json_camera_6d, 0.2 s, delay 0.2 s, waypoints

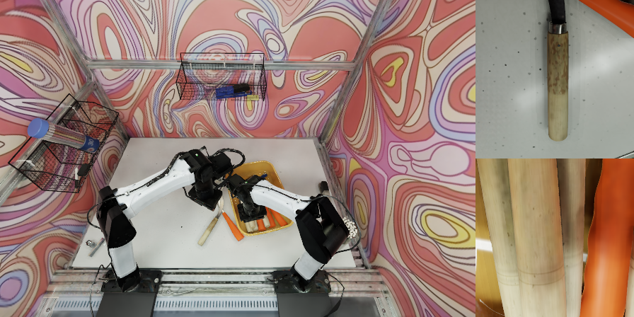R 60 241 841, 9 60 79, 97 -22 5, 32. L -110 173 767, -1 66 75, 88 36 -31, 47. Camera 883, 0 -64 -77
{"right": {"position": [0.060, 0.241, 0.841], "rotation": [-0.207, -0.767, 0.608, 0.974, -0.220, 0.053], "gripper": 0.032}, "left": {"position": [-0.110, 0.173, 0.767], "rotation": [0.477, -0.657, 0.584, 0.879, 0.364, -0.307], "gripper": 0.047}}

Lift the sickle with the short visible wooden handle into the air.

{"right": {"position": [0.082, 0.215, 0.797], "rotation": [-0.230, -0.741, 0.631, 0.972, -0.203, 0.117], "gripper": 0.035}, "left": {"position": [-0.119, 0.214, 0.789], "rotation": [0.479, -0.661, 0.578, 0.877, 0.373, -0.301], "gripper": 0.046}}
